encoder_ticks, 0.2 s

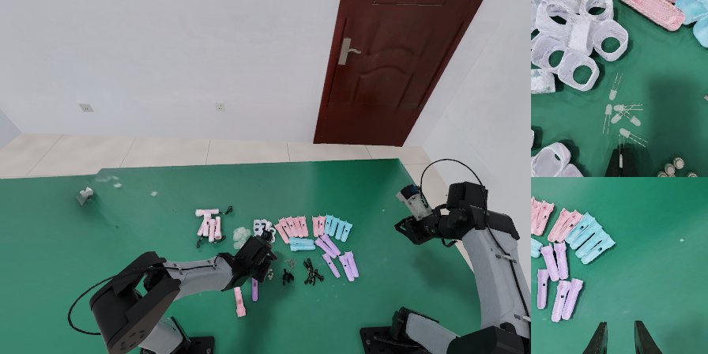R joints -24 64 62 -63 -23 -39, 254 -351 198, 53 19 -83, 35 -94 0, 23. L joints -49 89 36 -5 -10 -14, 242 74 14, 47 -29 -84, -53 -85 -1, 4. Camera -93 70 807, 68 -3 -73, -5 -100 0
1773,2771,2755,1333,1782,1603,23,1493,3057,2454,1993,1939,1889,4

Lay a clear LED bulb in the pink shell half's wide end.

1773,2771,2755,1333,1782,1603,24,1493,3037,2455,1989,1943,1888,0
